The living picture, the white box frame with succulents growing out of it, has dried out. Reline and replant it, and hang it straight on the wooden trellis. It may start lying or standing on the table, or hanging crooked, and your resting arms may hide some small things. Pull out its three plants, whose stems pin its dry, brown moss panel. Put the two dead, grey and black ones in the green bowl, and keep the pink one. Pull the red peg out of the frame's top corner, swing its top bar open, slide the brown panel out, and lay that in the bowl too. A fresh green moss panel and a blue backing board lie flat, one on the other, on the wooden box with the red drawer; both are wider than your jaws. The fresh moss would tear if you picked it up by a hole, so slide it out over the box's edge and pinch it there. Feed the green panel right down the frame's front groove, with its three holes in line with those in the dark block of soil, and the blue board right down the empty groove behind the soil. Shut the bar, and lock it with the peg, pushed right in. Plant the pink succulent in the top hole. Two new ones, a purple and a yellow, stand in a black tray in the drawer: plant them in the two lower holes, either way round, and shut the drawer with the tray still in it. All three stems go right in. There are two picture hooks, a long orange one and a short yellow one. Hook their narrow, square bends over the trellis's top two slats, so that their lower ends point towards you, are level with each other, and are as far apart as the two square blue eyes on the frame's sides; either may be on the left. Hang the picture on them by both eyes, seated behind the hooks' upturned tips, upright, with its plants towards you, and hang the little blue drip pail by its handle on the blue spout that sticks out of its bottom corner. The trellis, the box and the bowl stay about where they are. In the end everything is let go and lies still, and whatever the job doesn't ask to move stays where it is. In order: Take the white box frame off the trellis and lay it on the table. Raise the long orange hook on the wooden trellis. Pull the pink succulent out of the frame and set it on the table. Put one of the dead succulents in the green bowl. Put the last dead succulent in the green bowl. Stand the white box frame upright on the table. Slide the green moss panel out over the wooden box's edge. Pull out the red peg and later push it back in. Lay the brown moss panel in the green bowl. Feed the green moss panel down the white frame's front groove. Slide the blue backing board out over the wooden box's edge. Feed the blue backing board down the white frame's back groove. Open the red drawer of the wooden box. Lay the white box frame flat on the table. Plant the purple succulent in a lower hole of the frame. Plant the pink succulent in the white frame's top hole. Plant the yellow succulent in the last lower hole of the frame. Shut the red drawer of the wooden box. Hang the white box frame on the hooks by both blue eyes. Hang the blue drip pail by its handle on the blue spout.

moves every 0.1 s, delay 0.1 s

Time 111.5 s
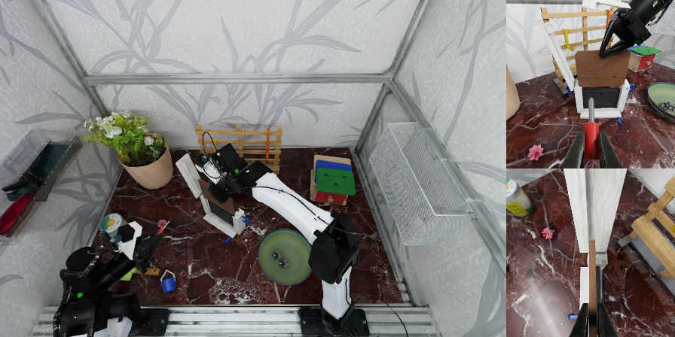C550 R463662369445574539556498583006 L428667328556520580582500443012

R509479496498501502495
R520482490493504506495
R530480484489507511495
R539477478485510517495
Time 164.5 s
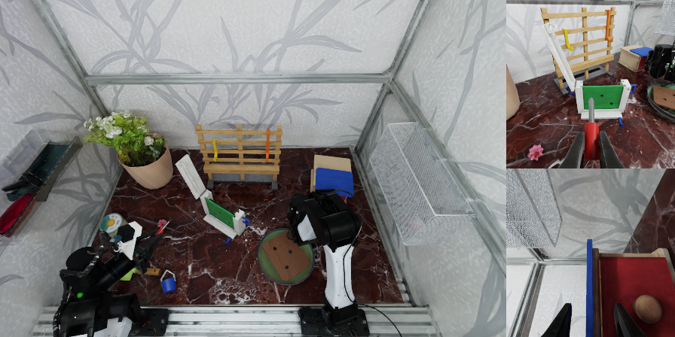C550 R574696382584502554500600497037 L428667328556520580582500443012

R507498507
R506498505
R504499504
R503498503
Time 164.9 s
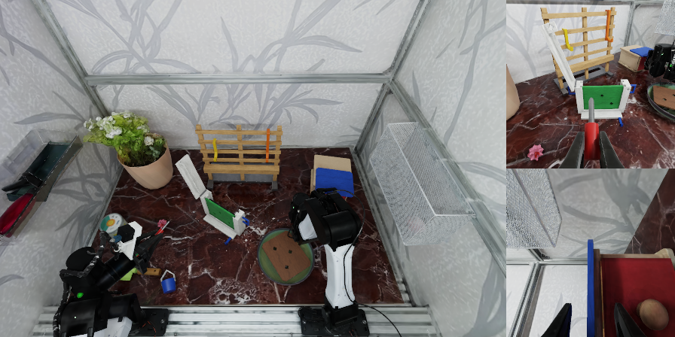C550 R575696383584502554499600497037 L428667328556520580582500443012

R504498503
R504498503
R503499502
R502499502
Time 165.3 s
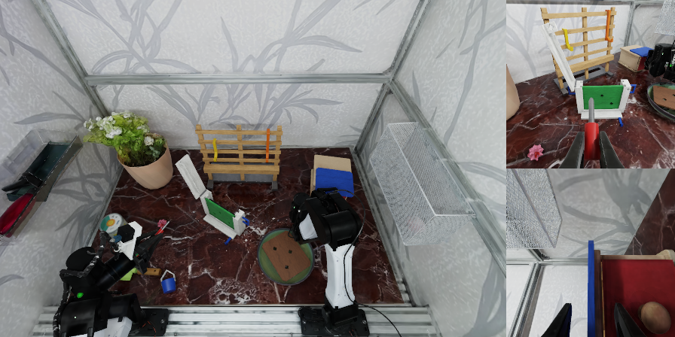C550 R576696383584502554500600497037 L428667328556520580582500443012

hold
hold
hold
hold
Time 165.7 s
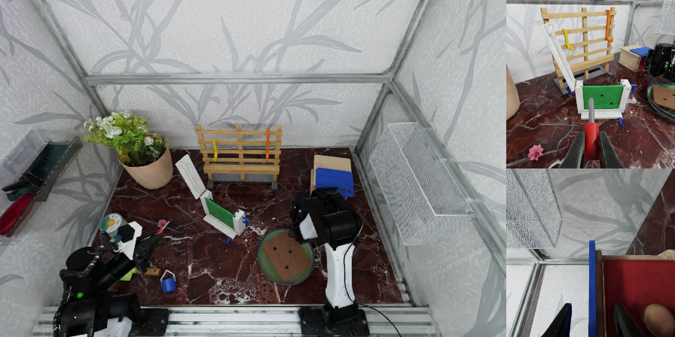C550 R576696384584501555500600498037 L428667328556520580582500443012

hold
R500500499500500501463
R500500499500500501463
R500500499500500501484
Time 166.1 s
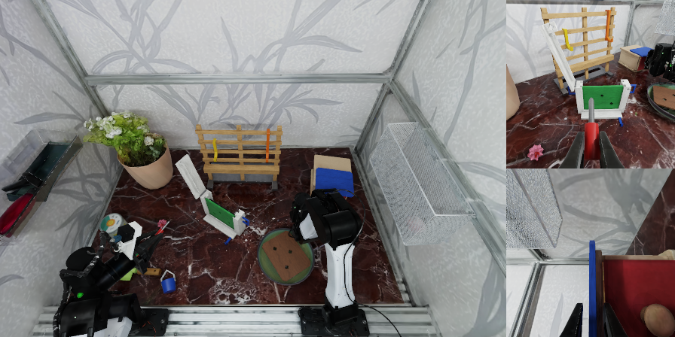C550 R576696384584501555499600499006 L428667328556520580582500443012

R500501499499500500495
R500501499499500500495
R500501499498500500495
hold
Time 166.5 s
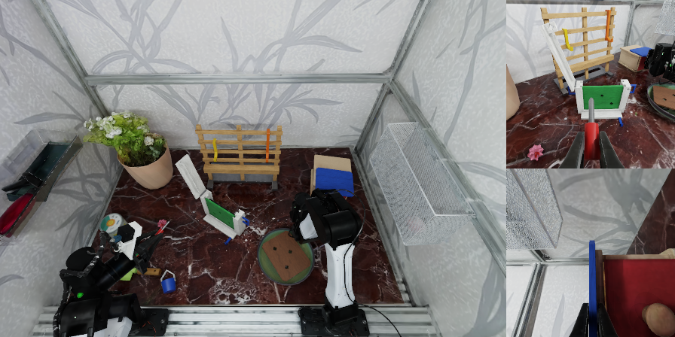C550 R576696384584501555499600499006 L428667328556520580582500443012

hold
hold
hold
R500495499
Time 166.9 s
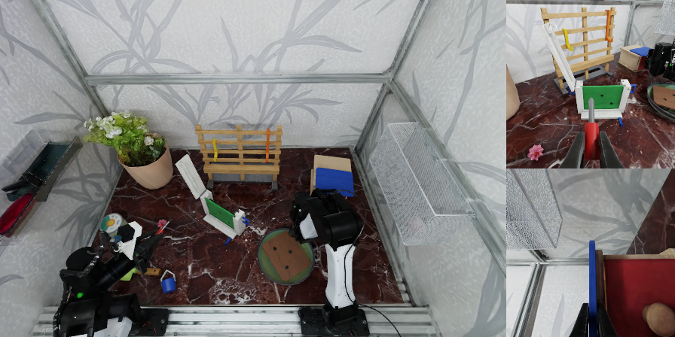C550 R576695384584502554499600499006 L428667328556520580582500443012

R500488499
R497478497499498498495
R493470495500497498495
R484462486499492493495
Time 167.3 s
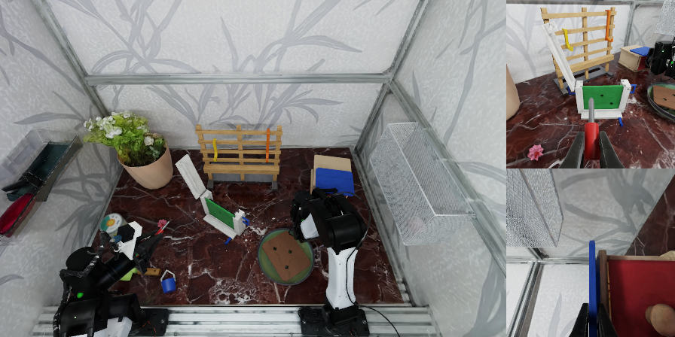C550 R576692382583503556502600492006 L428667328556520580582500443012

R476457478499487490495
R468456472497483486495
R466452472498481485495
R466448473500481485495
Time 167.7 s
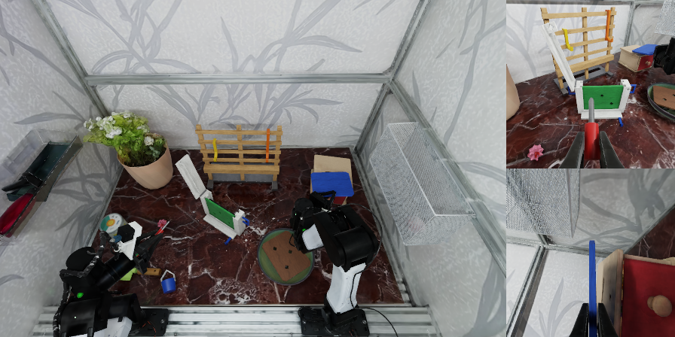C550 R568685374575500567515597483006 L428667328556520580582500443012

R466448473500481485495
R466452476500480485495
R467457478499480484495
R468465483497480483495
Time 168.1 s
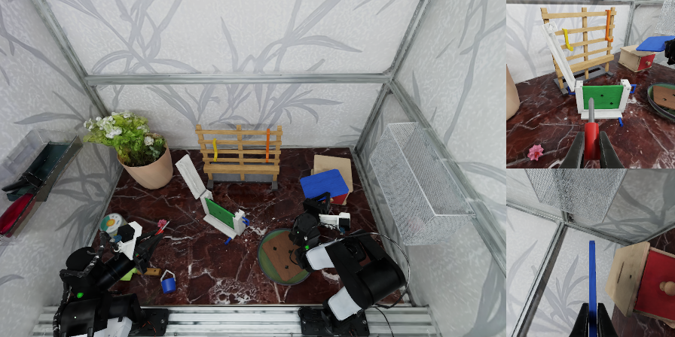C550 R558670365557492582534593485006 L428667328556520580582500443012

R467472487496480481495
R466477492495480481495
R465481496495479480495
R465482498496478481495
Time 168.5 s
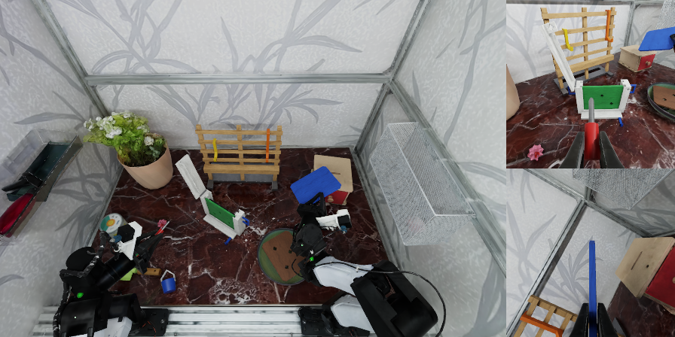C550 R550665362541490591551585486006 L428667328556520580582500443012

R465484498496478481495
R463484498497477481495
R462484498497477481495
R462482498497477482495
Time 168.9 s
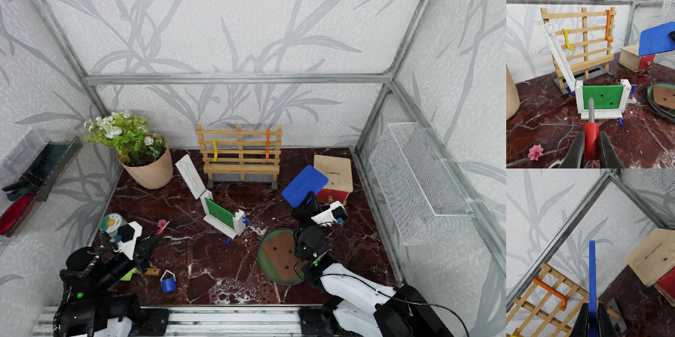C550 R541663361518493598570571492006 L428667328556520580582500443012

R462479498498477482495
R462473499499477484495
R462470499500477484495
R462470499500477485495
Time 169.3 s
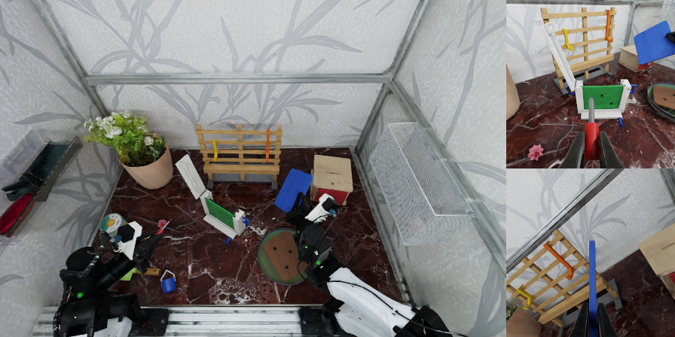C550 R533662361499500600581558501006 L428667328556520580582500443012

R463471498499477485495
R463470498499477485495
R463469497500477485495
R464468497500478485495
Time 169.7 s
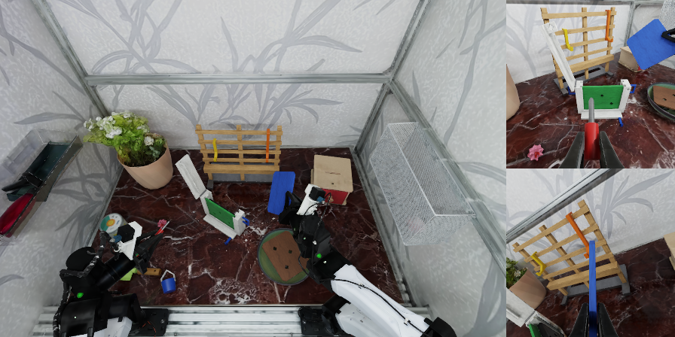C550 R521659360475513596589542517006 L428667328556520580582500443012

R465468497500478485495
R464469497500478485495
R463471497500478485495
R463473497500478486495
